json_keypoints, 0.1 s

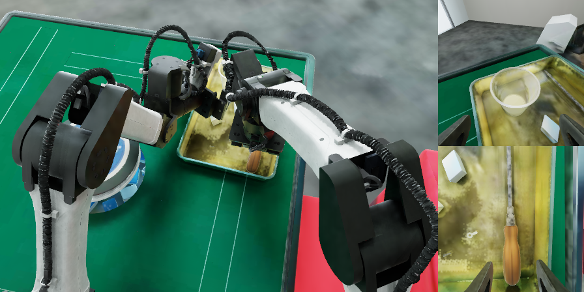R 418 2 59, 29 -4 -96, -5 -100 3, 47. L 548 120 69, 83 -43 -35, -46 -89 1, 94. Camera -4 -3 720, 51 11 -85, 22 -98 1
{"right": {"points": [383.5, 7.2, 173.4, 419.9, 35.3, 57.7, 416.3, -31.5, 59.6]}, "left": {"points": [448.4, 171.5, 111.3, 522.0, 69.1, 69.7, 574.3, 170.4, 69.0]}}

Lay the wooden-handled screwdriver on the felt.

{"right": {"points": [376.8, 5.5, 163.2, 412.9, 33.8, 47.5, 410.3, -32.0, 49.3]}, "left": {"points": [449.7, 170.8, 112.6, 523.0, 67.6, 72.4, 576.1, 168.4, 71.8]}}
